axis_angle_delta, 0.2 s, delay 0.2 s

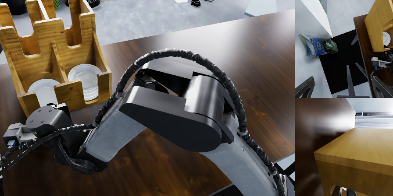R 357 117 27, 91 27 -30, 29 8 95, 10. L 278 361 313, 49 3 -87, 1 -100 -3, 93. Camera -83 7 554, 63 -21 -75, -21 -97 10

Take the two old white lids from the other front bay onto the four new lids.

right position: -0.3 -0.2 8.7; rotation: -0.20 -0.03 -0.98 0.4; gripper: 0.6
